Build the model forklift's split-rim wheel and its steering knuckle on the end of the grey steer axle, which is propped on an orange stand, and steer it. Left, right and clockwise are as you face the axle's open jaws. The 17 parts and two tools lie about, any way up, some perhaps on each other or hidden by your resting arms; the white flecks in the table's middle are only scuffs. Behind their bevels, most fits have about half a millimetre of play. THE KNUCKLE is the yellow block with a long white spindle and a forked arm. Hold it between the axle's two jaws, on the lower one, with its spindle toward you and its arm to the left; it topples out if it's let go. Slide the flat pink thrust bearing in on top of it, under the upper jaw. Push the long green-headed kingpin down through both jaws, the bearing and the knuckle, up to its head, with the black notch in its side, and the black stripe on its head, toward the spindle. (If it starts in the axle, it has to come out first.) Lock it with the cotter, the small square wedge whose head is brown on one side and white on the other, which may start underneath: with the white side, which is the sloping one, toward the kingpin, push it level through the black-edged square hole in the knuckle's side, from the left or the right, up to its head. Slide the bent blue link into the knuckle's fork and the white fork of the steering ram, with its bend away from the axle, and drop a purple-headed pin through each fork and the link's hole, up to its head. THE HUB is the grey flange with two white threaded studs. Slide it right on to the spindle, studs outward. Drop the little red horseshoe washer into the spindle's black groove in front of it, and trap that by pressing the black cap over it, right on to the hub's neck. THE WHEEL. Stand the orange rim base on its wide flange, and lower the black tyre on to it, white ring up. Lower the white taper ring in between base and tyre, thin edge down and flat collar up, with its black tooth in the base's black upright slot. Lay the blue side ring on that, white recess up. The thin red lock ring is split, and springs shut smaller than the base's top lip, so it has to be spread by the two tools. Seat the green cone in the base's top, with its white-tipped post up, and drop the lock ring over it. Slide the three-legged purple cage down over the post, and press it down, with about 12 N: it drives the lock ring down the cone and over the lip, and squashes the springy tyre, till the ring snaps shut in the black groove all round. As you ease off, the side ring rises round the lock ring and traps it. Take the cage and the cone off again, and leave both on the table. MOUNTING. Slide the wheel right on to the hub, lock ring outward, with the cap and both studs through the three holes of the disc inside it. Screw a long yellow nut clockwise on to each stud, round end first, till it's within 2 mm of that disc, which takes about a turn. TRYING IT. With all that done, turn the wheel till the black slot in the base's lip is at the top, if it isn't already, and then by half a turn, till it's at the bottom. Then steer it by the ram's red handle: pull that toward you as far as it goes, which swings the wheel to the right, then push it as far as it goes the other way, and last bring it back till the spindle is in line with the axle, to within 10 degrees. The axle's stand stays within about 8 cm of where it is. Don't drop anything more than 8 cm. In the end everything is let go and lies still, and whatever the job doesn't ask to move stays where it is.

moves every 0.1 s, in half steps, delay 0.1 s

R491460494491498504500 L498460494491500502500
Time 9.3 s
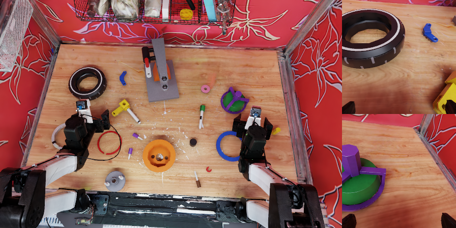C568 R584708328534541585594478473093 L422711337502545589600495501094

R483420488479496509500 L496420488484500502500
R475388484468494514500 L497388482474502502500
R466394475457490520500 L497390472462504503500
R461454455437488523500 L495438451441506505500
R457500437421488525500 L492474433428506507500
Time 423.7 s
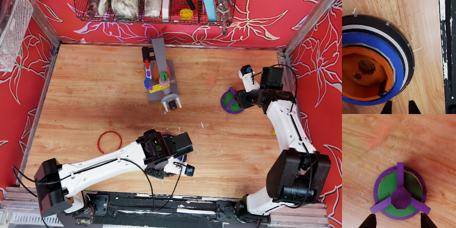C568 R572700349485586549594498533049 L491697277501600500470500404016

R508512504493502500500
R506508501
R504508502
R504508502
R501508502
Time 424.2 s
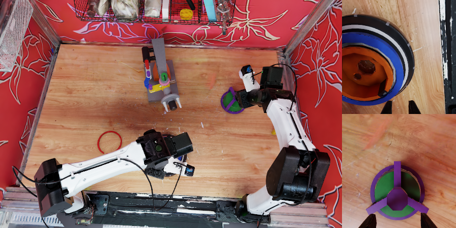C568 R573701349486587548595498532049 L491697277501600500470500404016

R501506502
R500504500
hold
hold
hold
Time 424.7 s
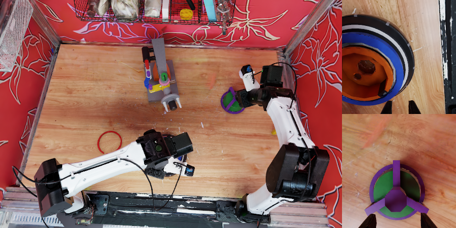C568 R574702349486588546595499532049 L491697277501600500470500404016

R493514508
R488524514
R486530518
R490530520503498500500
R489524518
R488520517
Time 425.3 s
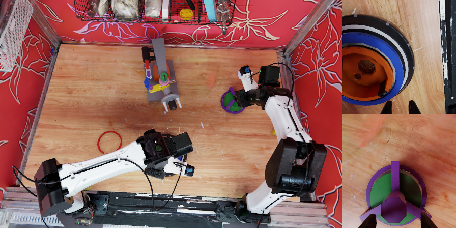C568 R574706351486588545595499532049 L491697277501600500470500404016

R487518512
R486520511
R487520510
R489524508
R489520506
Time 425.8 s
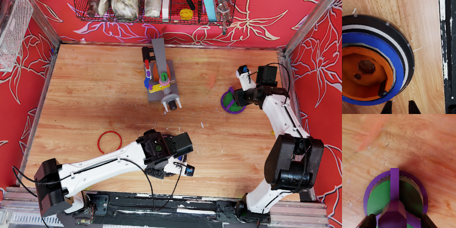C568 R573708354485588546595499533049 L491697277501600500470500404016

R491516502
R490512500
R492512499
R492512499
R490512497
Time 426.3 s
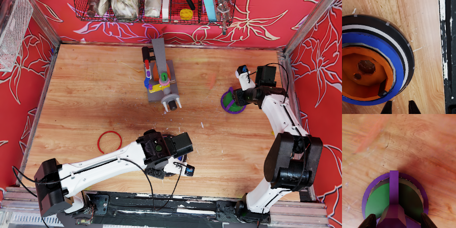C568 R573709354485587546595499533049 L491697277501600500470500404016

R492512496
R495510496
R500504500
hold
R503500500499500498460
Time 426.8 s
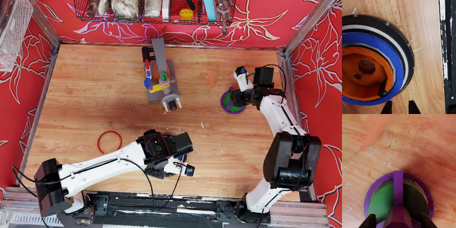C568 R571711354485587546595499533049 L491697277501600500470500404016

R502500499499500498460
R502500499498500501469
R502498499498500501476
R500498500498500501476
R500498500500500500476
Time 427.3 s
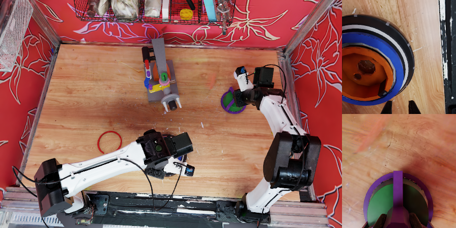C568 R571711354485587546595499532026 L491697277501600500470500404016

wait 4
R500476500
R502452499
R500434500
R501424502
R500424500
R500424497
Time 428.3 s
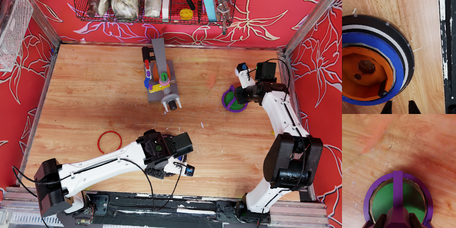C568 R572705354485589543595500532026 L491697277501600500470500404016

R502412486
R503396478507498500490
R504386449509496498490
R500382424512492499490
R497418404510488500490
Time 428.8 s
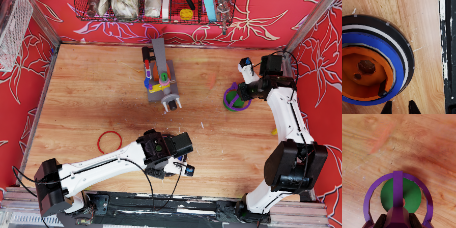C568 R571694351485589542595501533026 L491697277501600500470500404016

R497458397507486500490
R494496399503484500490
R492520410503484500490
R493524418507484502490
R493524425511484502490
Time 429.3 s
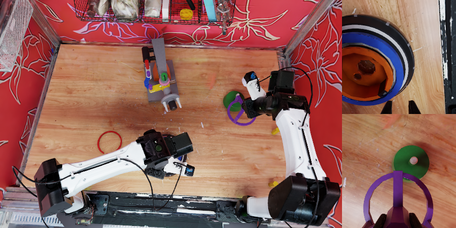C568 R572691331483590540593501537026 L491697277501600500470500404016

R494522436516486501490
R493520450518486501490
R494516462518486501490
R495508476518488501490
R496504485517490499490
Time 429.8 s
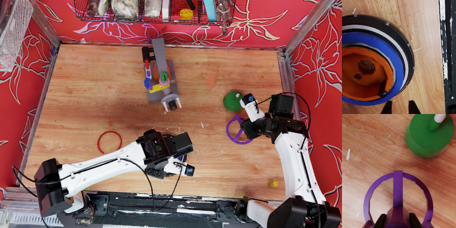C568 R571700317480590538591502542026 L491697277501600500470500404016

R494502489517490499490
R494500489516492501490
R494498492516492501490
R495496494514492502490
R495496494514492502490
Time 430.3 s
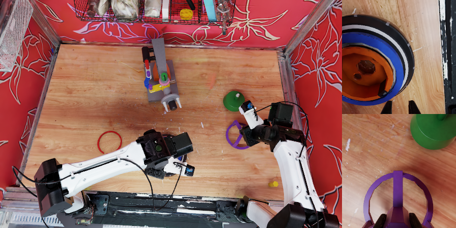C568 R571704313480590539590501544026 L491697277501600500470500404016

R495496494513494500490
R494498492513494500490
R493492498513494500490
R496490501513494500490
R495486504513494500490
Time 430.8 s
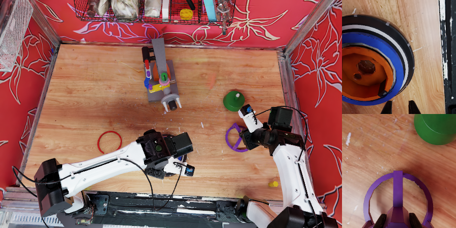C568 R571706311479590539589501545026 L491697277501600500470500404016

R495486504511496502490
R495488504511496502490
R495488504511496502490
R495488504511496502490
R497492502507496502490
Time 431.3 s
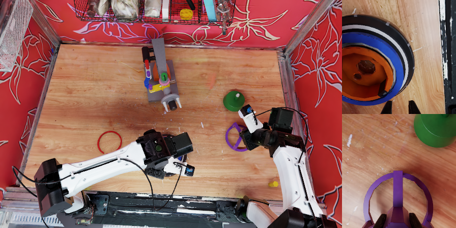C568 R571705311479588542589500546026 L491697277501600500470500404016

R497496502
hold
hold
hold
hold
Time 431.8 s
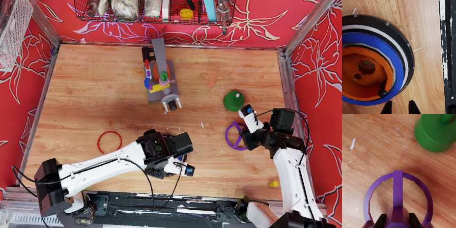C568 R571704311477587544588499548026 L491697277501600500470500404016

R500514500
R500522500
R500528500
R498526501
R501520504499500498490
R501518504
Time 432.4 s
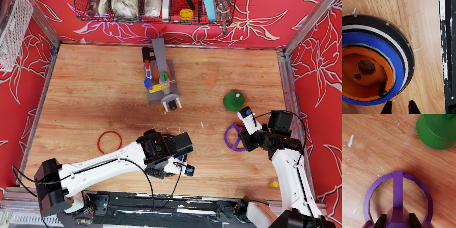C568 R571707311477587544588499548026 L491697277501600500470500404016

R501520504
R502524503
R501522502
R501514502
R502508503
